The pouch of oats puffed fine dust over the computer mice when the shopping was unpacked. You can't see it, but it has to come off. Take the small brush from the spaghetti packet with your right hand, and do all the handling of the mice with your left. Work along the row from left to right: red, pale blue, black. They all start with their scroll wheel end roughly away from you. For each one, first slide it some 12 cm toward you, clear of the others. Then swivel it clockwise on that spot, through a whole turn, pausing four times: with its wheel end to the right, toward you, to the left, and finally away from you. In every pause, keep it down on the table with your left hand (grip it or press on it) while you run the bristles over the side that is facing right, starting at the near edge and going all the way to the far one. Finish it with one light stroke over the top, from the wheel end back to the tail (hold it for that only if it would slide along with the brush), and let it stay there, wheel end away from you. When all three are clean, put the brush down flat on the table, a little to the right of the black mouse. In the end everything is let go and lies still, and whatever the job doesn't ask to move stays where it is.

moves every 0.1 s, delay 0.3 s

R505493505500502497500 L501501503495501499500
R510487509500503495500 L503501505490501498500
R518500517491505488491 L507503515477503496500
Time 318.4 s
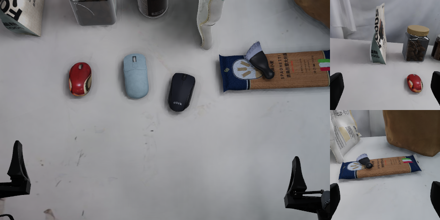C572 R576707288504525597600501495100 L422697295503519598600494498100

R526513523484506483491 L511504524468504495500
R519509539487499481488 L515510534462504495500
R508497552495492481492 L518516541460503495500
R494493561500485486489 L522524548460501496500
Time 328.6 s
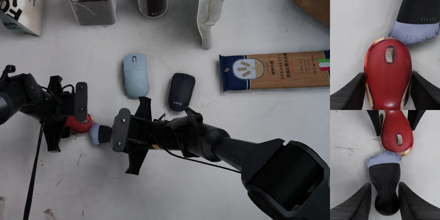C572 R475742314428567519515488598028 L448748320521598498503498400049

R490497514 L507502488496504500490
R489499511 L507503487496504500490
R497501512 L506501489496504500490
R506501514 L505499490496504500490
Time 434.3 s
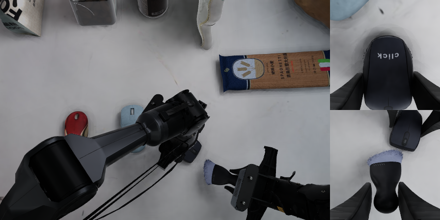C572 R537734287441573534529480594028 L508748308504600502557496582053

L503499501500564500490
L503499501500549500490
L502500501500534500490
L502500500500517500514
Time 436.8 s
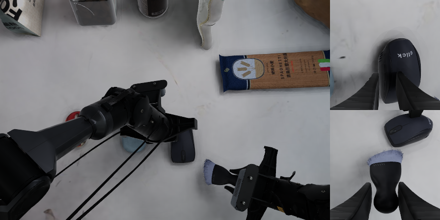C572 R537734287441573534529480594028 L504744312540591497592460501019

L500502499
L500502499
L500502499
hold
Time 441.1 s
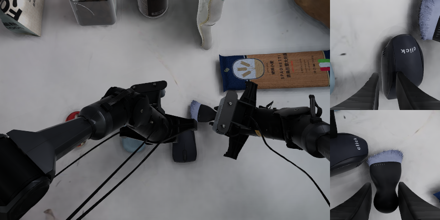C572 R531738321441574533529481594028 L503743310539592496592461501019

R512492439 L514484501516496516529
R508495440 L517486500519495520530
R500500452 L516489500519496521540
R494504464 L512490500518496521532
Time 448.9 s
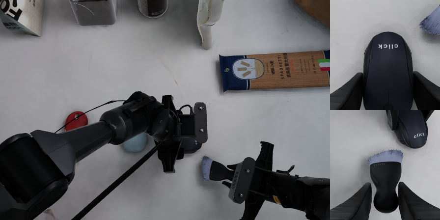C572 R536738291440574531528483594028 L509748309525597495500495400053

R501500517
R502499520
R502499524
R500498526
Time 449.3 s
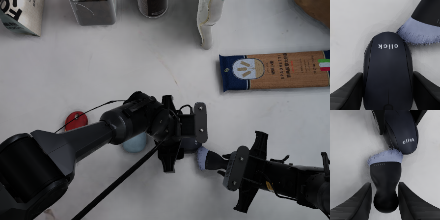C572 R534739296441574532529482594028 L509748309525597495500495400053

R498497526
R496496525
R494496525
R493496523
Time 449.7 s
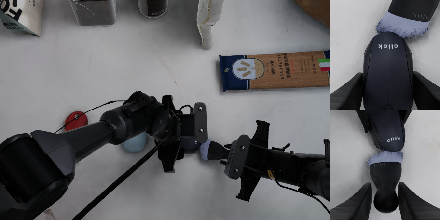C572 R536740302442575532528481594028 L509748309525597495500495400053

R492496521
R489495519
R486494518500500503490
R492496518 L499499500
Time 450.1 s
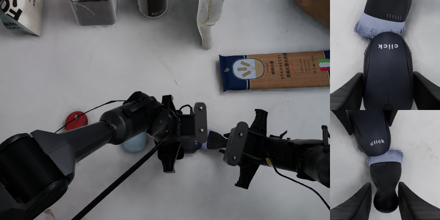C572 R535740308442575531527482594028 L509748309525597495500495400053

R500498518 L498498501
R508495506 L498498501500504501490
R514490496 L498497502500507501490
R515486479 L498497503500529501490
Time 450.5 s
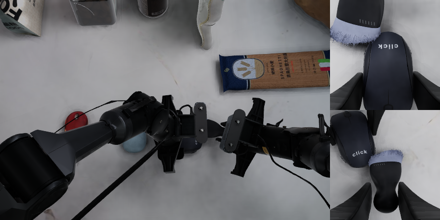C572 R534739314442574533529481594028 L509748309525597495500495400053

R514484464 L498498503500549500490
R509486454 L497498503500555500490
R505489451 L497498502500552500490
R500492451 L497497501500533500514
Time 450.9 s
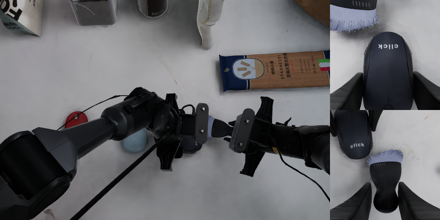C572 R538736311442574533528481594028 L509748309523597491484495402053

R496495452 L497496501501517500509
R490499463 L496483503501506500521
R486503473 L500464508503502499515
R491503487 L501456509504500499508
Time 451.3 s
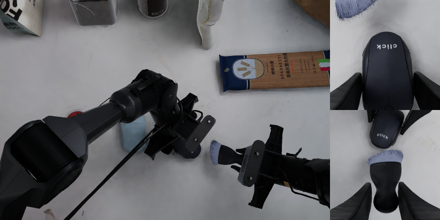C572 R540733295441574533528480594028 L509749308515596478438492422060

R496501497499503501490 L502451511506498498500
L502460511507484499500
L502471509507470500500
L502480507507451503500
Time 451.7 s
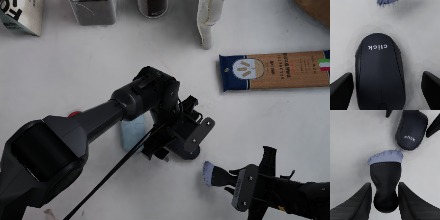C572 R536734286440574531526482595028 L508746306512596475436488424077

L504485508508437504500
L506485510508429505500
L507484511508427505500
L507483512506426504500
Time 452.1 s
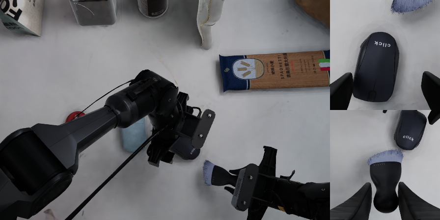C572 R536733286440574532528482594028 L507742305514597481468486406078

L506482512505426504500
L507482513503426503500
L506484512501426502500
L504486511500426501500
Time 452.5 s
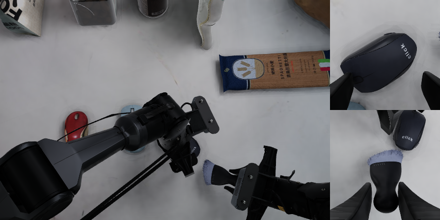C572 R536733287440573532529482594028 L508743305509599496548492413078

L504486510499426501500
L504486510499427499500
L504486510499429498500
L503486510500443496500
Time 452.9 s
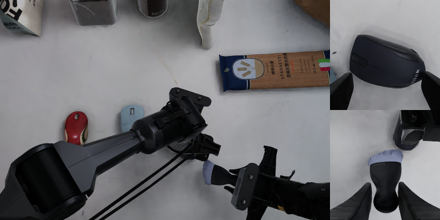C572 R536733287440573532529482594028 L508743307503600499598497478078

L504485510501457496500
L503484511502476496500
L503484511503488496500
L503484511504495496500
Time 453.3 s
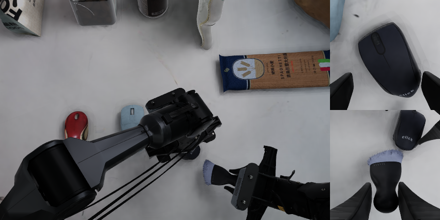C572 R536733287440573532529482594028 L508744306501600498588501548078

L503484511504498497500
L503484511504498497500
L503484511504498497500
L503486509504499497500
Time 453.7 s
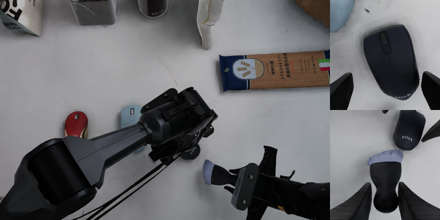C572 R536733287440573532529482594028 L508744306501600497580501559078

L502488506503499497500
L501492504
L501496503
L501499502
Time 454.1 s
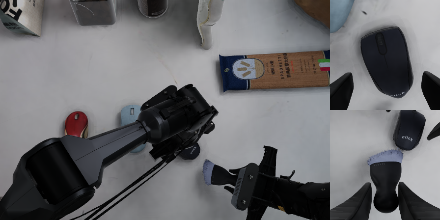C572 R536733287440573532529482594028 L509742308503600499579498561078

hold
hold
hold
L500503502500488500500
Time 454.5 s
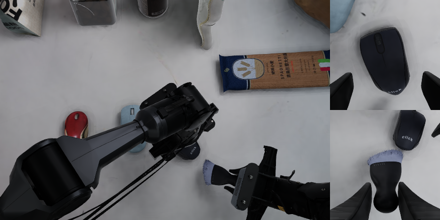C572 R536733287440573532529482594028 L509740308504600500579497561078

L500505503500476500500
L499512503500475500500
L499520503500480500500
L498526501500489501500
L496529499499495502500
L496523498
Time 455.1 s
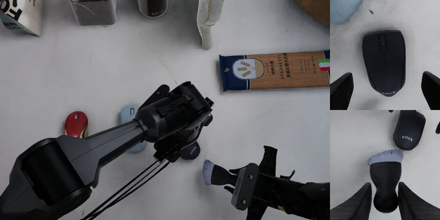C572 R536733287440573532529482594028 L509741309505600502564495576078

L497516497
L497511497499500502483
L496509497499500502483
L495509497499500502491
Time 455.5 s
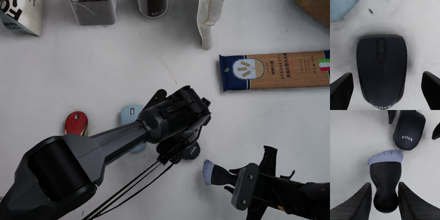C572 R536733287440573532529482594028 L509746310505600503559495581078

L496509497
L496508497
L497507497
L498505498499500501484
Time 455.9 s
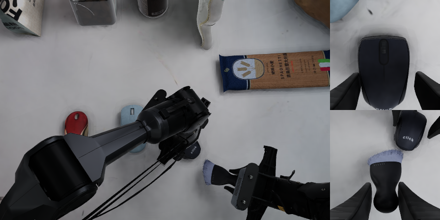C572 R536733287440573532529482594028 L509747310505600503559494581061

L499503499499500501484
L499501500500500500492
L500501500500500500492
L500501500500500500492
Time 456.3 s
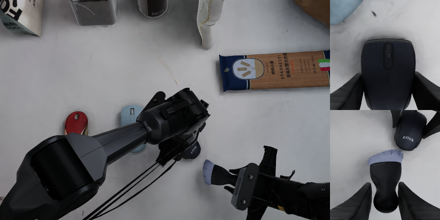C572 R536733287440573532529482594028 L508748309504600502559496581053

L500500499500509500490
L500498499500518500490
L500499499500538500490
L500499499500554501490
L501499498500561501490
L501499498500562501490
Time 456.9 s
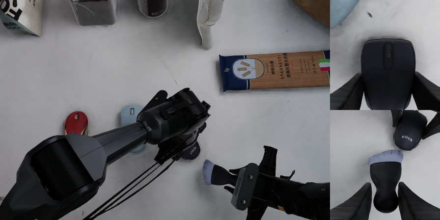C572 R536733287440573532529482594028 L508748309504600502567496574053

L502500498499546500490
L502501497499530500490
L501501497499514500514
L501500497500507500512
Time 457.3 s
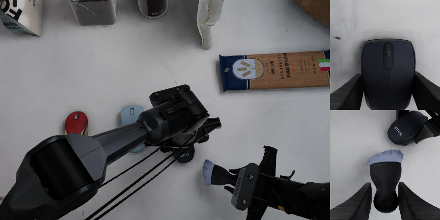C572 R536733287440573532529482594028 L509748310504600499598496520053

L501490497499503500507
L502479497
L502473498500502496500
L501468497501502493500
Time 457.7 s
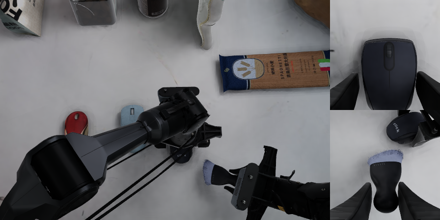C572 R536733287440573532529482594028 L509749310503600497600497503064

L496475495501502481477
L491484491501501471477
L492492494502500469465
L497494497503500471475
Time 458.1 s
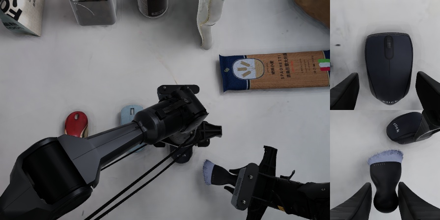C572 R536733287440573532529482594028 L508743309506600497600494501059

L503499501503500481488
L506504502503501489500
L507503503503500495500
L504503502502500497500
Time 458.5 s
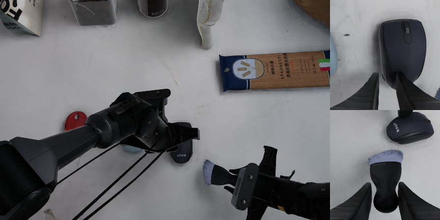C572 R536733287440573532529482594028 L503743306534594495594466502019

L502503501
L501503499
L501503499
L500503499
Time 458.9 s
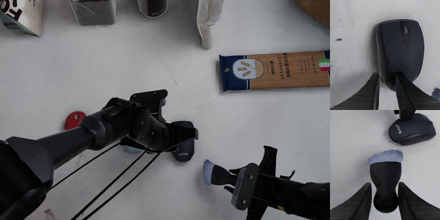C572 R536733287440573532529482594028 L504744307540591498591460501018

L500503499
L500503499
L500503498
L500502499
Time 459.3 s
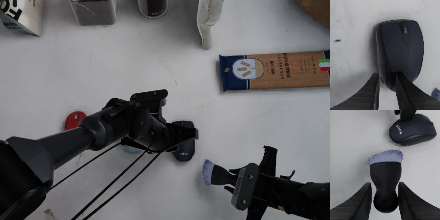C572 R536733287440573532529482594028 L505744307541591498591459501018

L499502498
L499502498
L499502499
L499502499
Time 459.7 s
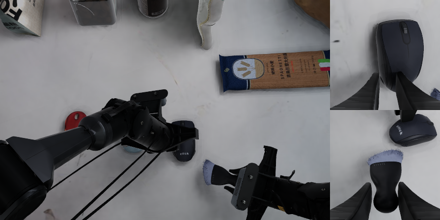C572 R536733287440573532529482594028 L505744307542591498591458501018

L499502499
R493508503 L499503499
R486515507501500499490 L499504499
R482516511 L499503499
R482515512 L500503499
R485508512 L499503499
R489504509 L499503499
R497501511 L499503499
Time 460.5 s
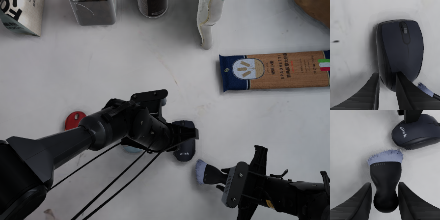C572 R532738288441574531529483594028 L505744307542591498591458501018

R503500514 L499503499
R504499518 L499503499
R504498519 L499503499
R501497520 L499503499
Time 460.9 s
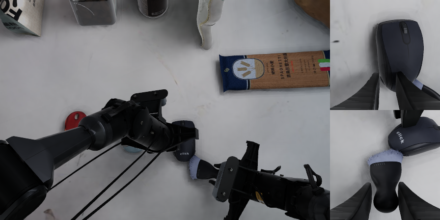C572 R530740291442574532529482594028 L505744307542591498591458501018

R499497520 L499503499
R497497522 L499503499
R496497523 L499503499
R495496525501499503490 L499503499
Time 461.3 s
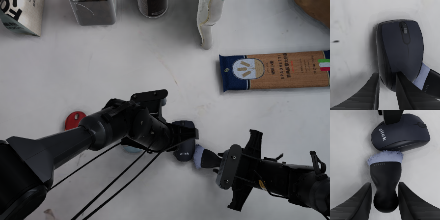C572 R532740297443575533529481594028 L505744307542591498591458501018

R495496525501499503490 L499503499
R494496525500499503490 L499503499
R494496525500498503490 L499503499
R494496523500498503490 L499503499
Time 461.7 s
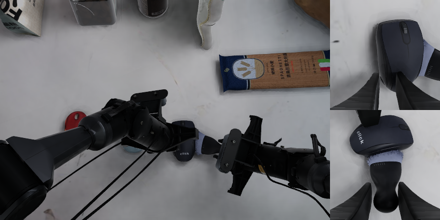C572 R532740305443575533529481594028 L505744307542591498591458501018

R493496521500498503490 L499503499
R492496518499498503490 L499503499
R492496516499498502490 L499503499
R491497512 L499503499
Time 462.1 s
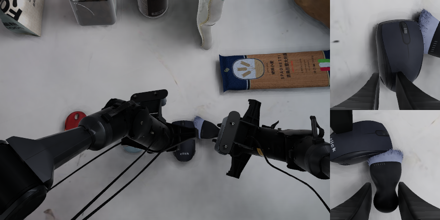C572 R532740314443575534529480593028 L505744307542591498591458501018

R491498509 L499503499
R497499511 L499503499
R503499513 L499503499
R502493509497500504490 L499503499
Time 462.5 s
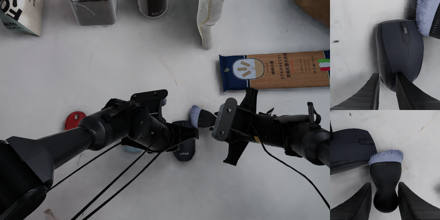C572 R530739320443575534530481593028 L505744307542591498591458501018

R501488505495502506490 L499503499
R493487498491505511490 L499503499
R487488494489507514490 L499503499
R484494492490507513490 L499503499
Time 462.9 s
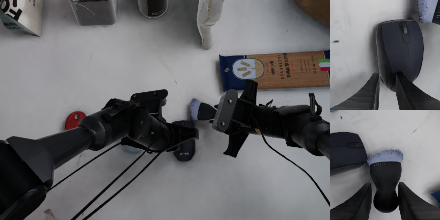C572 R531739323441574533530483594028 L505744307542591498591458501018

R484500492491506512490 L499503499
R489503493494504508490 L499503499
R494503492496501504490 L499503499
R496501494 L499503499
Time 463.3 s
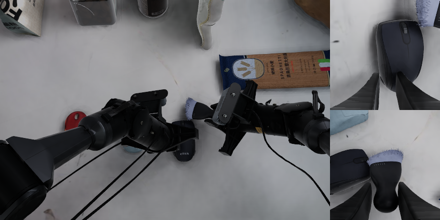C572 R528736323435570531539496592028 L505744307542591498591458501018

R497500494 L499503499
R498500494 L499503499
R498501495 L499503499
R498500495 L499503499
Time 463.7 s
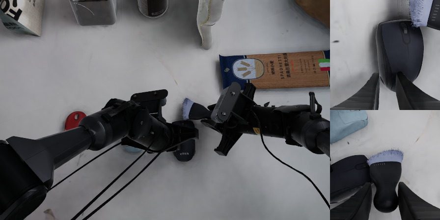C572 R526737322433568531543501590028 L505744307542591498591458501018

R499500497 L499503499
R499501498 L499503499
L499503499
L499503499
L499503499
